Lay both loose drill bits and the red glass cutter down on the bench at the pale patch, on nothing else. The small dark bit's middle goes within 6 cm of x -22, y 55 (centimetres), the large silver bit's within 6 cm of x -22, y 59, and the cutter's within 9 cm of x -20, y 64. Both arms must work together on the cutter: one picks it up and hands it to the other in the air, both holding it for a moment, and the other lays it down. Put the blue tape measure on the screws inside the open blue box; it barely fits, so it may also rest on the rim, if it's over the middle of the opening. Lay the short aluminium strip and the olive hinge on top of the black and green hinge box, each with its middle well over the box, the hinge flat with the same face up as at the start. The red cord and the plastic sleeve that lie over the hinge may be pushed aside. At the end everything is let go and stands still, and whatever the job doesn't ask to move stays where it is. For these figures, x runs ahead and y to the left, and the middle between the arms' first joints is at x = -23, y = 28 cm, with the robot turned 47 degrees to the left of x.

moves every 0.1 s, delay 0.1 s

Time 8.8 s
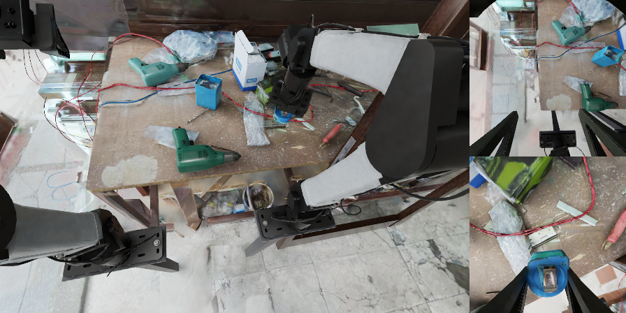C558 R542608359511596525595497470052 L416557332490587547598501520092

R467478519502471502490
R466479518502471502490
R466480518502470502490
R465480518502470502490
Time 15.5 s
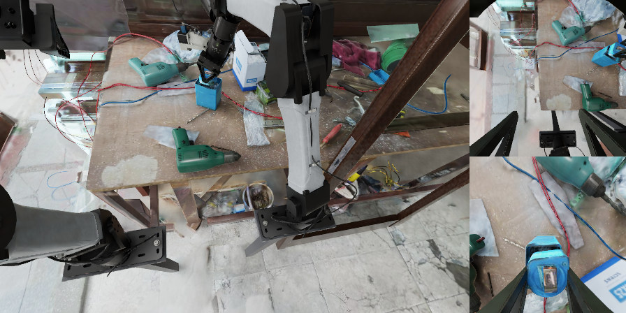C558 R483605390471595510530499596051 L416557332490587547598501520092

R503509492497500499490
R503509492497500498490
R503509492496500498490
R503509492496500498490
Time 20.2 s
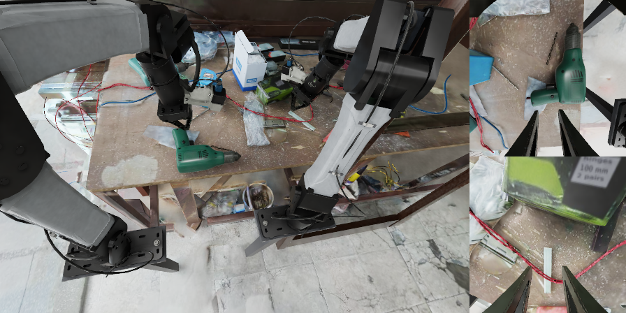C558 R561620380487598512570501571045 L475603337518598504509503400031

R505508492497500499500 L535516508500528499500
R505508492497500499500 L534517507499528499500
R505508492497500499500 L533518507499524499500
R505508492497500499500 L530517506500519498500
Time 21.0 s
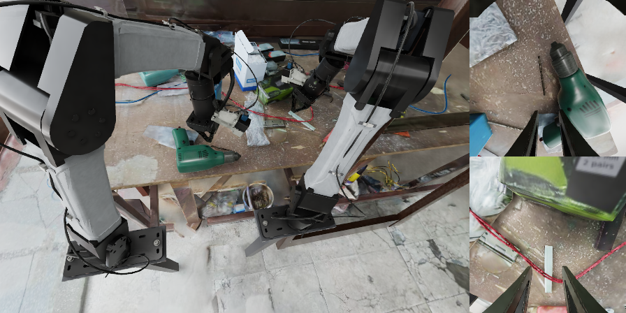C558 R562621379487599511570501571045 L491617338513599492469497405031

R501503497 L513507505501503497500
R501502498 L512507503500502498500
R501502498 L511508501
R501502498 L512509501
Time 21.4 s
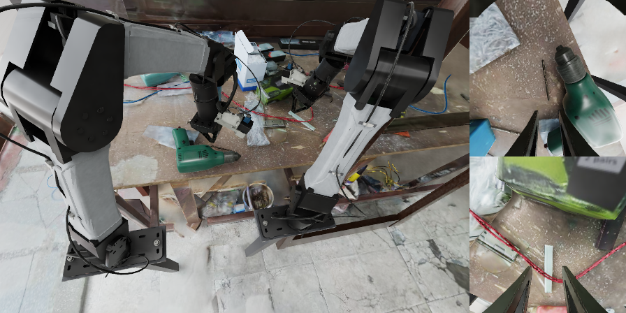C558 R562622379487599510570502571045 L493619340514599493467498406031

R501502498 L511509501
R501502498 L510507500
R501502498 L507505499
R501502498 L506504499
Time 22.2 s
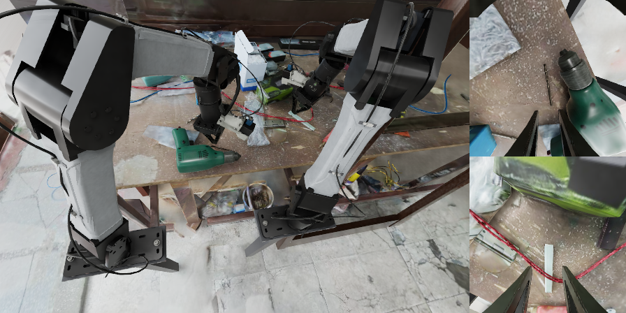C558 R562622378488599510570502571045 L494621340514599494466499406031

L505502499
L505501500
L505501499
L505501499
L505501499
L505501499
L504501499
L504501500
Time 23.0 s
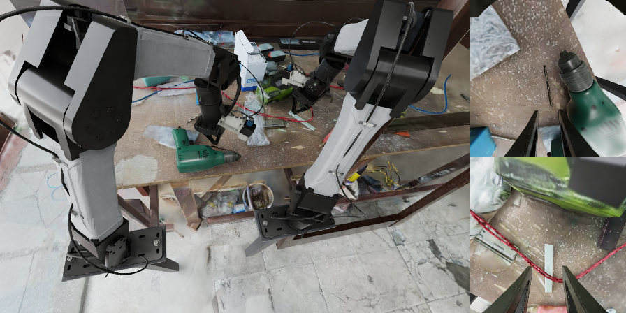C558 R562622378488599510570502571045 L495621340514599493465499406031

L503500500
L503500500
L503500500
L503499500
L503499500
L503500500
L503500500
L503499500
L502499500
L502500500
L503499500
R500507502 L503507499
R500514503 L504514499
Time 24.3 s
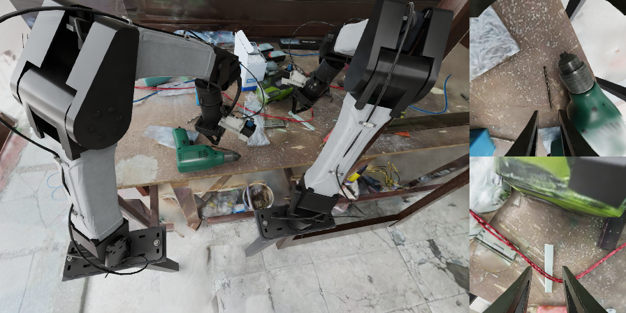C558 R563622378488599510570502571045 L495622340514599493465499406031

R501519503 L503520496
R500518502 L501522491497500501500
R500512502 L500518491497500501500
R501509502 L499514492497500500500
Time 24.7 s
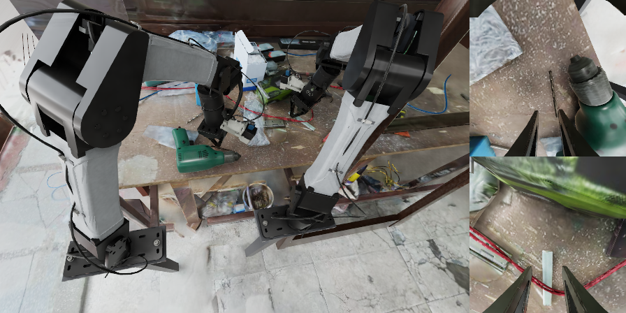C558 R563627379488599509570502571045 L497626341516599495465501406031

R501508502 L499513493
R500509502 L499514493497500501500
R500507502500499500500 L498512493497500501500
R500510501 L498512493
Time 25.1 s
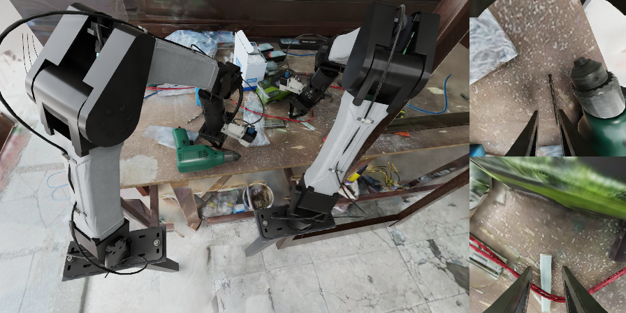C558 R563630379488599510570502571045 L497629341516599495465501406031

R499513500 L498512493
R499513500 L498511493
R499513498 L498511493
R498513497 L498511493
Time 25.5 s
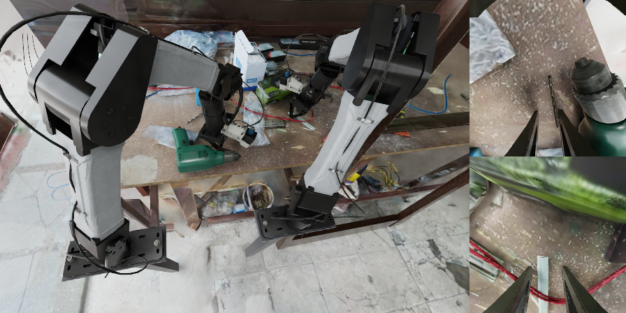C558 R563630381488599512570500572045 L497630341516599495465501406031

R498512497 L498511493
R498513496 L498511493
R498513496 L498511493
R498513496 L498511493
R498513496 L498511493
R498513496 L498511493
R498509496 L498508493
R498506496 L498505493
R498506497497500500460 L498505493497500501469
R498506497498500500460 L498505493497500501469
R498506497498500500480 L498505494498500501492
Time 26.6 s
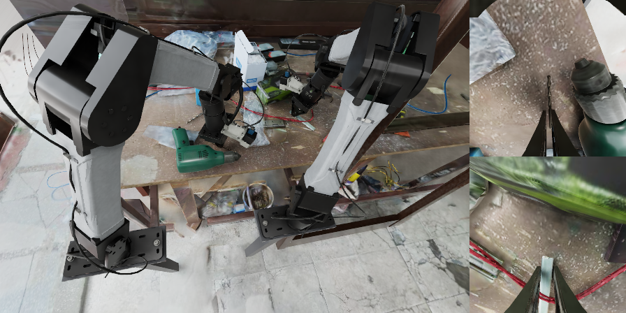C558 R563630381488599512570500572020 L498630341516599495465501406009

R499506497498500500486 L498505494
R499506497498500500486 L498505494
R499506497498500500486 L498505494
R497501498498499500490 L497494494
R496497500498498500490 L498482494
R494496505498495500490 L498467496498496500497
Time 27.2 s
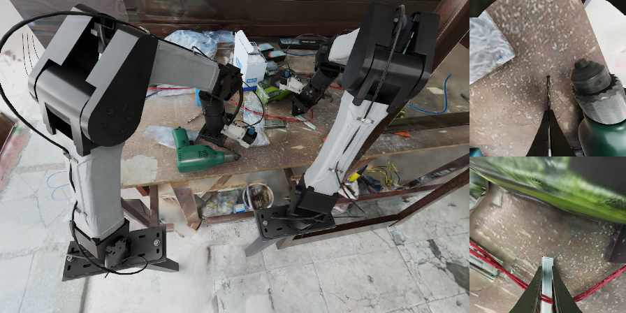C558 R563630381488599511570500572015 L497630340515599493465499407004

R492495511499493500490 L501453502502493498497
R493495514501493500490 L506456510506493496497
R490495517502491500490 L502456509507487496497
R487495520502489500490 L496459505505482497497
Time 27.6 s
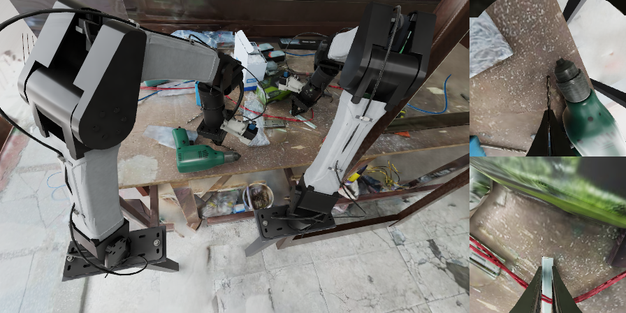C558 R563630381487599508567503574015 L496623338513599490469495405004

R485493522502489500490 L489460501504477498497
R484491521502489500490 L485460502505474498497
R487483518502492500490 L478465500504472498497
R489476517503495500490 L472472496503471499497
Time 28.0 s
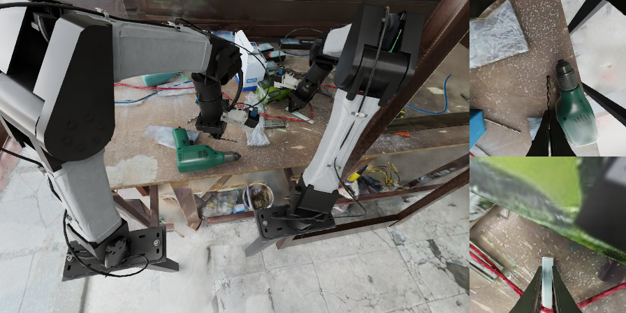C558 R560629385487599505560504580015 L495613337517599496488498401004

R492463516504499500490 L468480492501471501497
R493454514505502500490 L467483490501472501497
R494463513505502500490 L475487494501479501497
R494467514506509501490 L474488494501479501497
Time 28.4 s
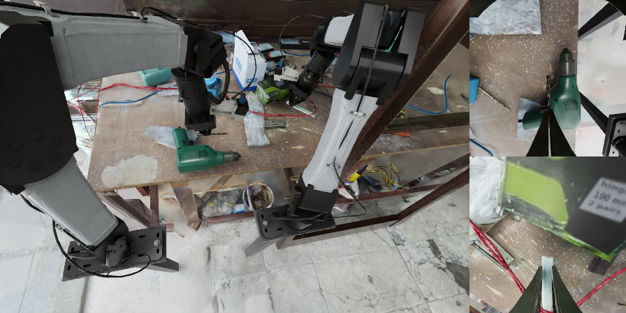C558 R559623386486599503558506581015 L488609335518598500512498401004

R493467513505515502490 L472489493501478501497
R491464515505521503490 L466489491501474502497
R488462518506525504490 L465489491502473502497
R485463519506527505490 L465491490502472502497
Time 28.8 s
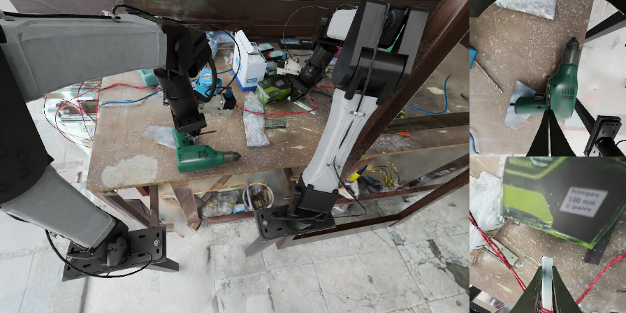C558 R559618387486599504569507572015 L480606332517598504536497407004

R483464519505528506490 L465494489501472502497
R481465521505528507490 L465495490502472502497
R480467522505528507490 L465497490502472502497
R479472521504528507490 L465499491502472502497
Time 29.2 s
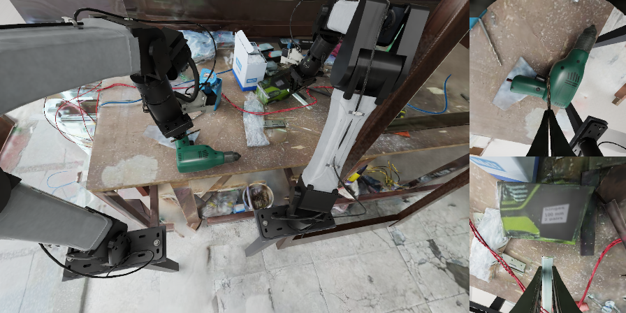C558 R557613391486599508586508551015 L470606328514599507559497420004

R478476520503529507490 L466500492502472501497
R478480520502529508490 L466502492502472501497
R478483521502529508490 L467504492503472502497
R478487521501529508490 L468506492503473502497
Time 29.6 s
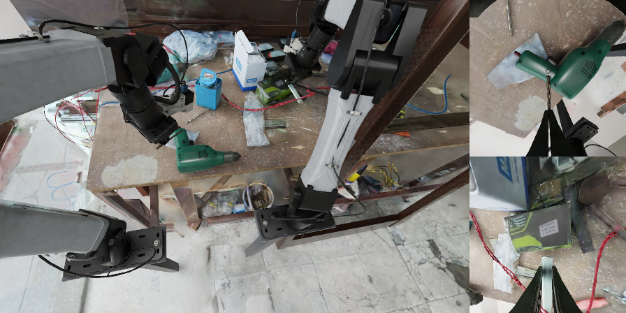C558 R553609396485598513596511526015 L461607325512599511579497439004

R478490521501529508490 L468508492502473502497
R478491522502529508490 L469511491502472502497
R479491523502529508490 L470512491502472503497
R480493523502529507490 L472515492501472503497
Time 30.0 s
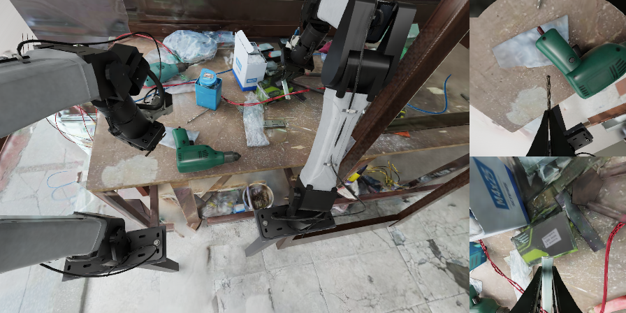C558 R548609400485598516599516498015 L453611322509599514592497462004

R481495523502529507490 L474517493501472503497
R483498520502527506490 L477520493501475503497
R486498517503524505490 L480519494501479503497
R488498515503521504490 L482516495502482503497
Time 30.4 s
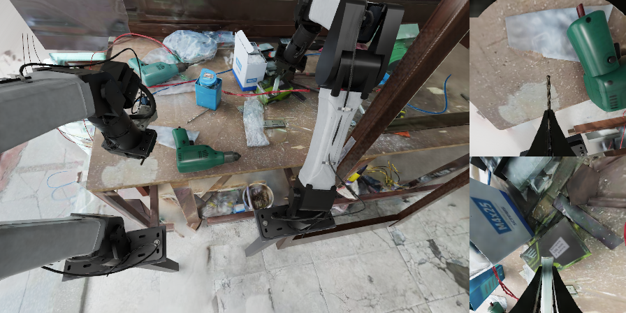C558 R544611405484597519594521472015 L447618320505599515599498486004

R491498509501515503490 L486509496501487503497
R493502504500510502490 L488508496501492503497
R494505504500506501490 L490507499502495503497
R494507504500504500490 L490509498501496503497
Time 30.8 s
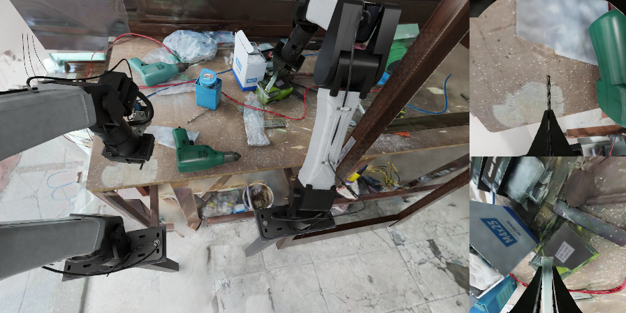C558 R542610407484596523588524460015 L445622320503599516600498496004

R493507503 L490508497500497503497
R493508503 L490509497500497503497
R493507502500502499490 L491510497500498503497
R493507502 L491510496500498503497
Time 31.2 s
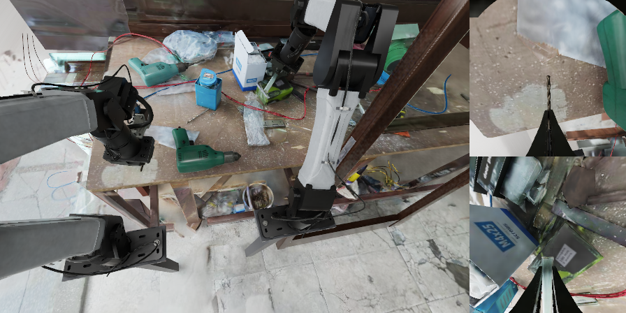C558 R542613408484596523587525457015 L444625320503598517600498498004

R494505502 L492507496499498503497
R494503502 L492504497499498503497
R495502502 L492502498500499503497
R495501502 L492501499500499503497
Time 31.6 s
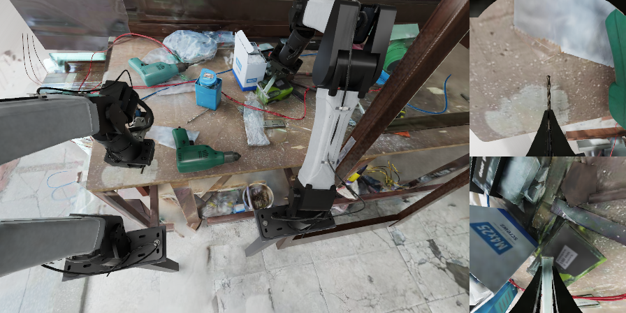C558 R542614408485596523586524456015 L444627319503599516600498498004

R494501502 L492501499500499503497
R494501502 L492501498500499503497
R494501502 L492500499500499503497
R495501502 L492500499500499503497
R495501502 L492500499501499503497
R495501502 L493500499501499503497
R497501502 L493500499
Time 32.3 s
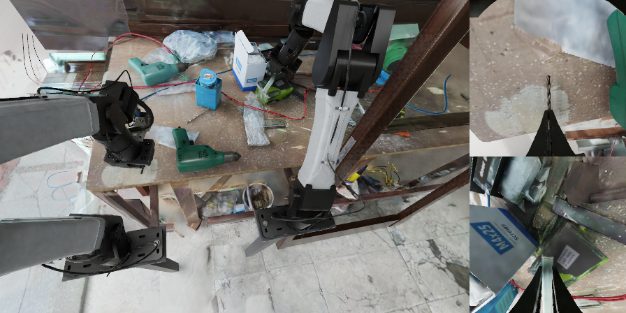C558 R541614408485596523587524456015 L444627319503599516600498498004

R497501502 L493500498
R497500502 L493500498
R497500502 L493500498
R497500502 L493500499
R497500502 L493500499
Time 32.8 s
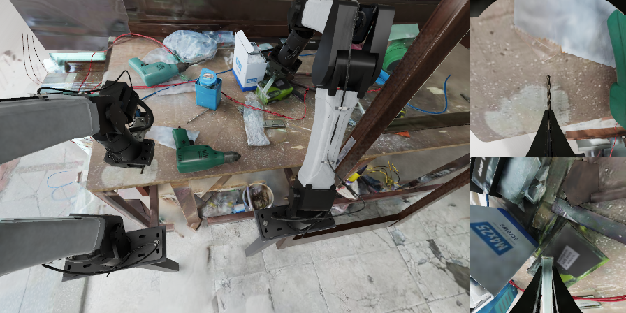C558 R541614408485596523587524456015 L444627319503599516600498498004

R497500501 L493499499
L494499499
L494499500
L494499500
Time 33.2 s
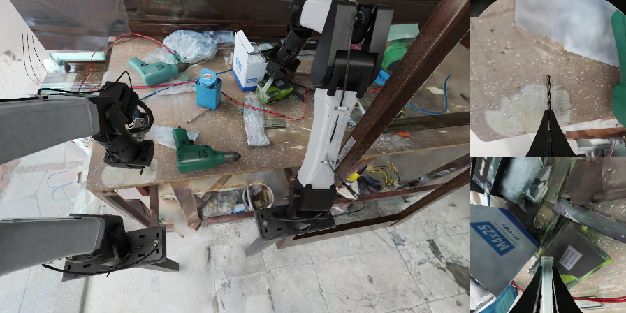C558 R541614408485596523587524456015 L444628319502599516600498499004

L494498500
L494498500
L495498500
L495499500
L495498500
R500502500 L494501499
R500505499 L492504499
R500508498 L492506499
R500508497 L492507498
R500506498 L494506498
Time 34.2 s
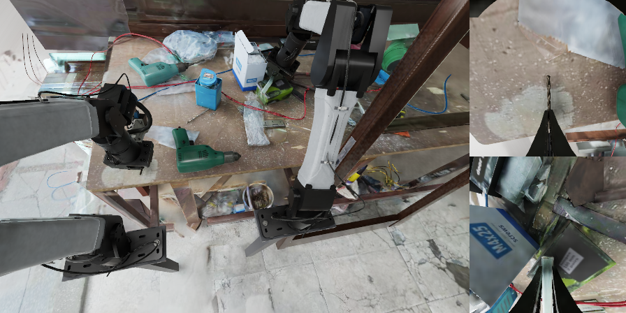C558 R541616408485596524587524456015 L443629319502599517600498500004

R500505499 L495506498
R500503499500501501515 L495504498499500502520
R500503499500501501515 L495503498499500502520
R500503498499500500512 L495503498499500502513
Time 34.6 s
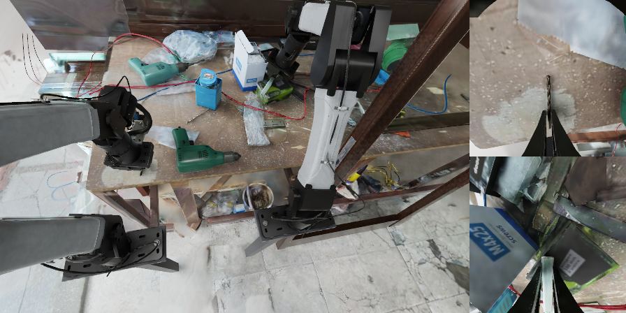C558 R540617409485596525586525456022 L443630319502598518600498500016

R505504496 L494503497
R505504496 L494503497
R505504496 L494503497
R505492496 L495491497
R505481496 L495478497
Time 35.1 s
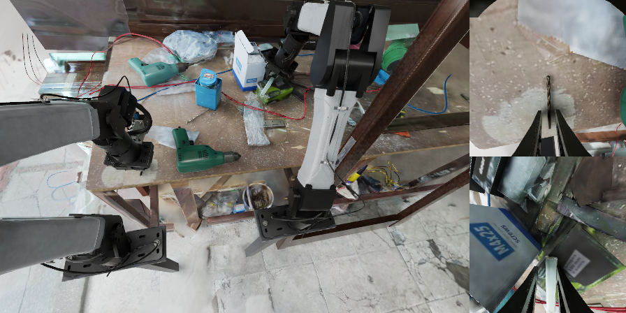C558 R539617409484595525586526457028 L442630319502598518600498500022

R505466495499503499500 L496461502500504502500
R505454497501506499500 L498446514504508502500
R504461489501512500500 L504448529507515502500
R504471479500518499500 L510458534506521502500
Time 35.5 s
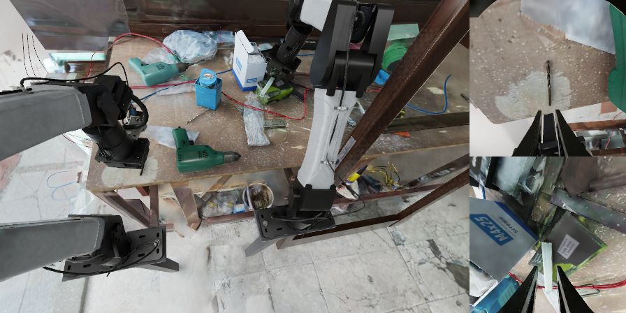C558 R540612405486597518585521452028 L442621316501599511600499496022

R503481468497522499490 L515470534503525503506
R502486463496524499490 L519477534500527503506
R503490462496525499488 L521481535500528503507
R504493463497526499493 L521483536501528502505
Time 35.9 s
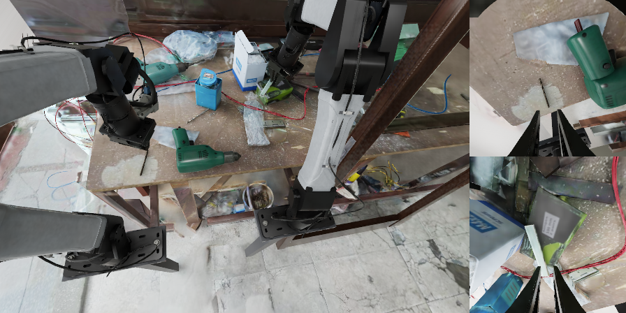C558 R540610396490598514576517438019 L446613325502599511597500477027

R504495465497526499492 L522485536501528502506
R503496466497526499495 L522487535500528502500
R503498467497526499500 L523489536500529502506
R503500467497526498500 L523491536500529502505
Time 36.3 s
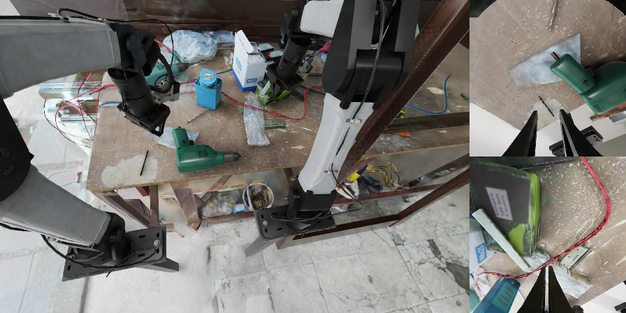C558 R541614382495600506557507418006 L453611337503600507586501449036

R503503468497526498500 L523493536501529502505
R503505470497526498500 L523494535501529502500
R503509473497525498500 L523496534500529502500
R503513475497525498500 L523498534500529501500
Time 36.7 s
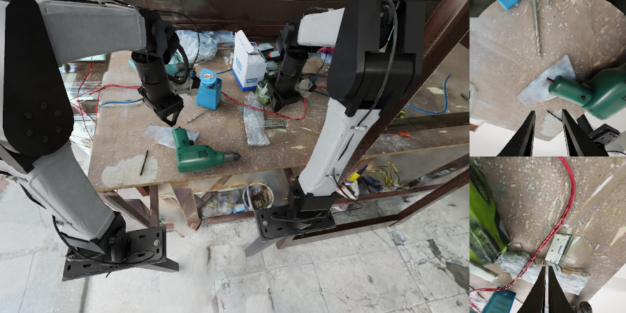C558 R541620370499600498535499406006 L460611348502600504569501427041

R503516484500518499500 L522502534500529501500
R502517492502511499500 L521505532500528502500
R502508497503506499500 L516502522500521501500
R502500498502503499500 L513504518500519501500
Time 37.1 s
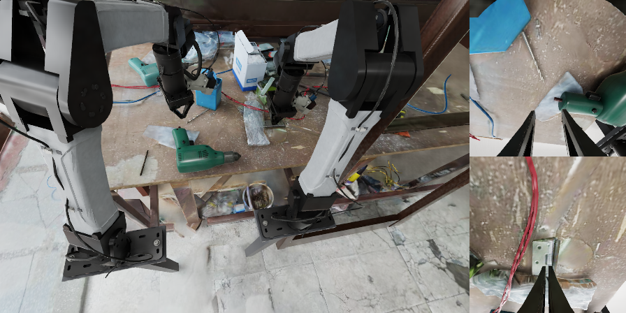C558 R541628365499600496519496402006 L466614358502600500548500412041

R502495499 L511504516501518501500
R502494500 L511506517501517501500
R502494500 L510505513500515501500
R502494500 L508503511501511501500
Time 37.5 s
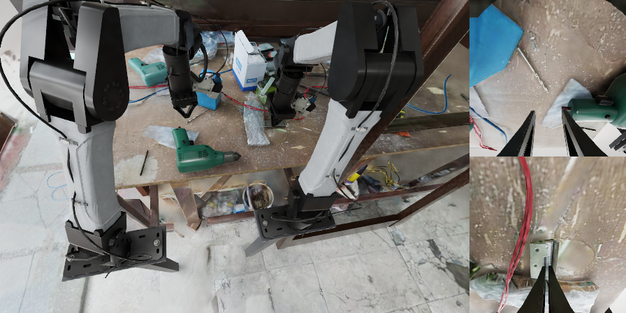C558 R541629365499600496517496402006 L469618362500600499533499406041

R502494500 L507502509502508500500
R502494500 L506502507502506500500
R502494500 L506503507501505500500
R501494500 L506505507501505500500
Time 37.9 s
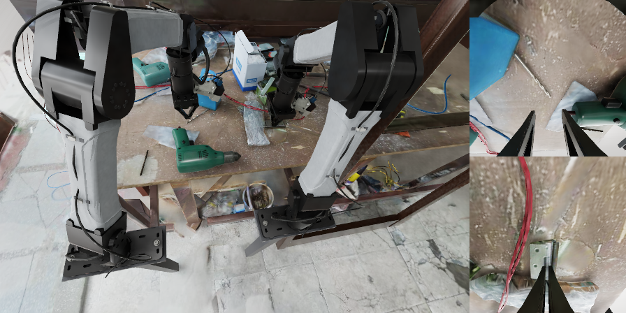C558 R541628365500600496517496402006 L469620363500600498527498404041

R501495500 L507506507501505500500
R500497500 L506503507502504500500
L506500506502503500500
L505498505502503500500
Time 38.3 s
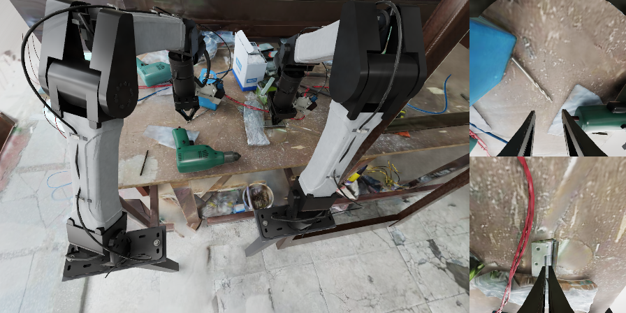C558 R542627365500600498517498401006 L470622364500600497525497403041

L505498504
L504498504
L504498504
L504498504
L504498504
L504498504
L504498504
L503498504
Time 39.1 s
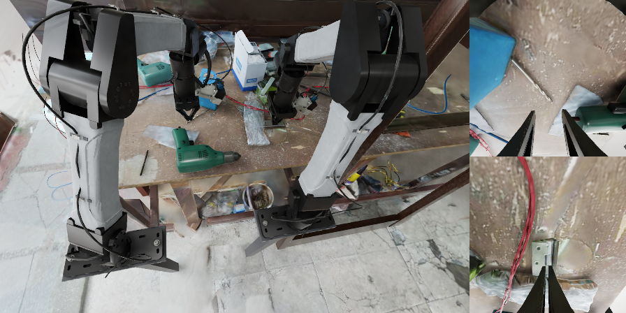C558 R542627365500600498517498401006 L470622364499600498524498403041

L502498504
L501499503
L501499502
hold
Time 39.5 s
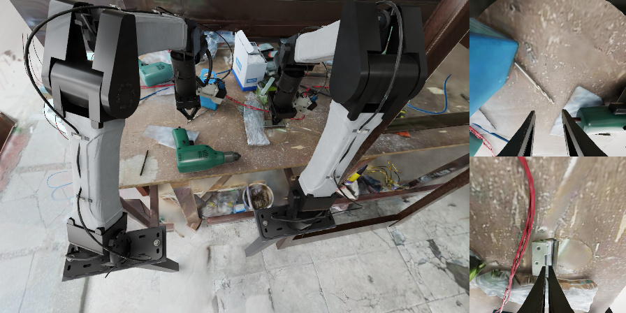C558 R542627365500600498517498401006 L471622365499600498523499403041

hold
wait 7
R500500500500496500511
R501500500500492500511
R501500501500492500518
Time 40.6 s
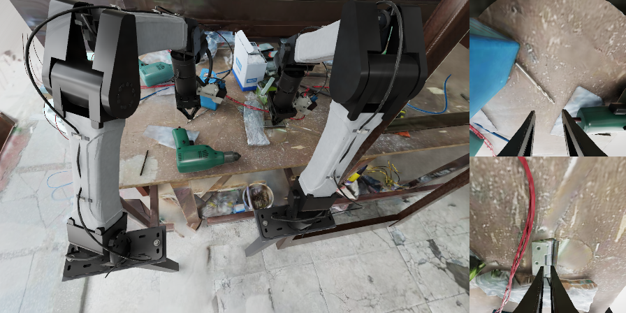C558 R542627365500600498518498402013 L471622365500600499523499403041

R501500501500494500513
R501500501500496500519 L500507500
R501500502500498500513 L501515500
R502500502500498500519 L500520497
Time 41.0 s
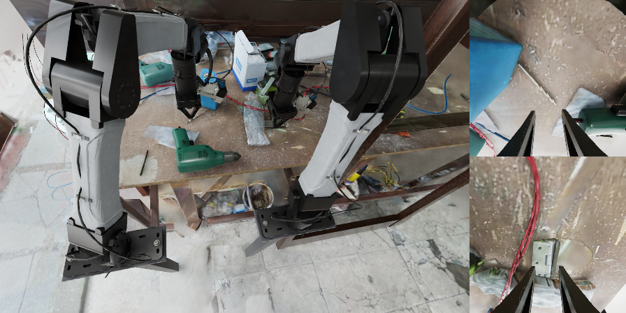C558 R542627365500600498522498403038 L471622366500600501523501403041

R502500502500498500513 L498525491496501501500
R502500503500498500506 L496522488495501502500
R502505502 L496520487495501502500
R502509502 L497517488496501501500
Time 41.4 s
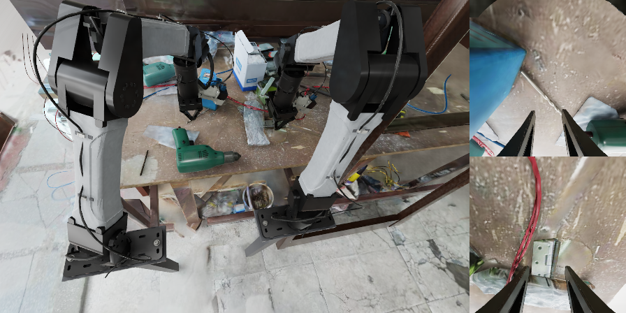C558 R542627365500600498523498403053 L472626368501600502522502403041

R502512500 L497517488496501501500
R502511500 L496515488495501501500
R502512500 L496514488495501501500
R502513500 L497514488495501501500
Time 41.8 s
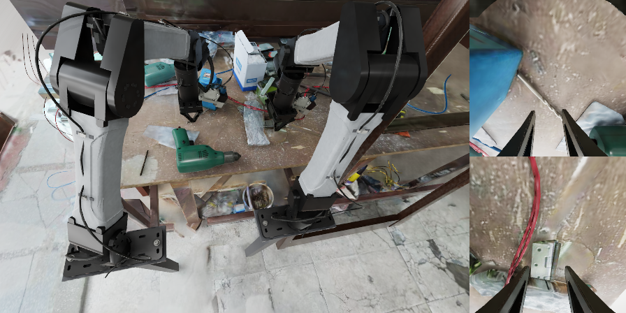C558 R542628365500600499523499403053 L472629368501600503522503402041

R502516499 L497514489496500501500
R502517498 L496514488496500501500
R502515498 L496513487495500501500
R502513498497499500500 L496512487495500501500
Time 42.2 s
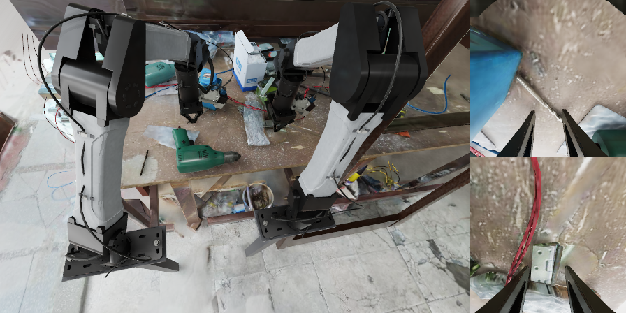C558 R542630365500600500523500403053 L472630368501600503522503402041

R502512498497499500500 L496512487495500501500
R502512499497499500500 L496512487495500501500
R502512499497499500500 L496512487495500501500
R502512499497499500500 L496512487495500501500
R502512499497499500500 L496512487495500501500
R502512499497499500500 L496512487495500501500
R502510499497499500500 L496510487495500501500
R502508499497499500500 L496508487495500501500
R502508499497499500460 L496508487495500501460
R502508499497499500460 L496508487495500501460
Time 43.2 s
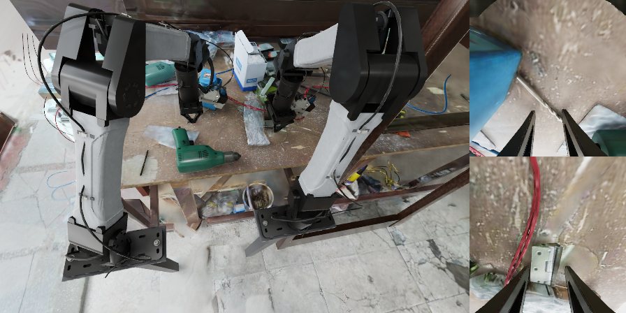C558 R542630365500600500523500403053 L472630368501600503522503402041

R502508499497499500462 L496508488495500501484
R502508499497499500462 L496508488496500501500
R502508499497500500462 L497507489496500501500
R502508500 L497507488496500501500
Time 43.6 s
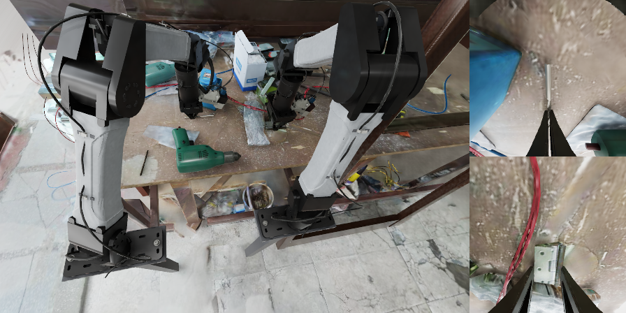C558 R542630365500600500523500403039 L472630368500600503521503402004

R506497501 L496496488496500501497
R511488502 L496485488496500501497
R513475508499495500490 L495468487496497501497
R513463518503490501490 L494453491500493500497
R510461530505483501490 L490447493505486499497
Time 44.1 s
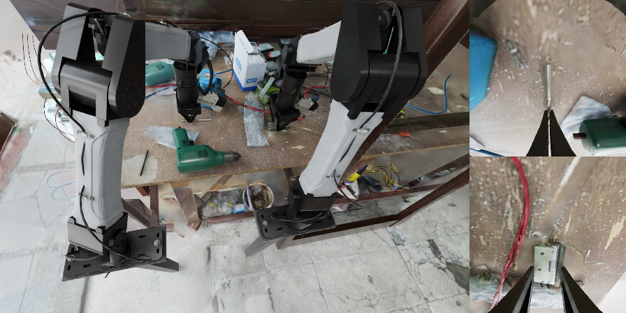C558 R544626363501600493525494404039 L471628362498600494522494403004

R507463535505479501490 L484446489508479498497
R506470539504476501490 L479449481508475498497
R507477539503475501490 L472459472504472499497
R506487528502482501490 L477474477501478500497
